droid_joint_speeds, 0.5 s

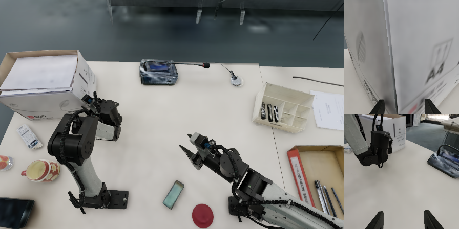R joints 55 59 29 15 2 0, 210 -17 220, 57 77 -27, 80 -60 0, 46. L joints -3 119 39 66 -64 -12, 401 443 95, 47 88 -11, 88 -47 0, 45. Camera 58 26 835, 38 2 -92, 5 -100 0

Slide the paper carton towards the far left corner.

[0.00, 0.00, 0.00, 0.00, 0.00, 0.00, 0.51, 0.03, 0.02, 0.04, -0.01, 0.02, 0.01, 0.54]
